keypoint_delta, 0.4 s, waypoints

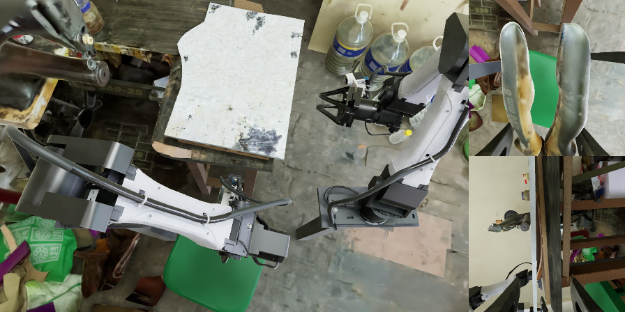R 233 717 412, -94 14 31, 12 99 -9, 49. L -24 721 84, -6 97 22, 99 8 -8, 62. Camera 716, -1 94 34, 100 1 0

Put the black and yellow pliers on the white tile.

R501498500500495501501504502 L509416622451496512538509467
